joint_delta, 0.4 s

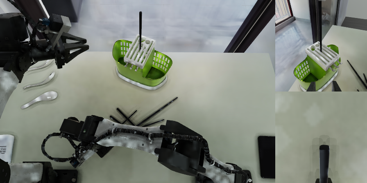R joints 75 133 107 -61 2 -60, 127 133 27, 5 5 -100, 70 71 7, 7. L joints 0 84 73 -25 64 32, 366 160 317, 36 -89 -26, -93 -38 0, 20. Camera -21 2 840, 41 -1 -91, 0 -100 1

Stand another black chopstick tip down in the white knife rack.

R452296385606432554493 L500500500500500500501
